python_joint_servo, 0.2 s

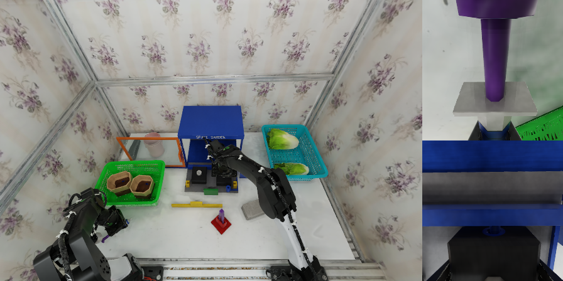R joints 35 135 112 -59 8 36, 419 -45 47, 22 -1 -98, -4 -100 1, 76. L joints 35 79 42 -53 10 -97, 181 396 49, 12 -13 -98, 75 66 0, 22. Camera -60 -4 860, 66 2 -75, 0 -100 -3
right.servo_j([0.608, 2.349, 1.962, -1.026, 0.133, 0.622])
right.gripper.move(0.076)
left.servo_j([0.608, 1.375, 0.733, -0.929, 0.167, -1.685])
left.gripper.move(0.022)

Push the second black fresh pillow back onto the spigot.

right.servo_j([0.602, 2.350, 1.974, -1.010, 0.138, 0.608])
right.gripper.move(0.066)
left.gripper.move(0.014)
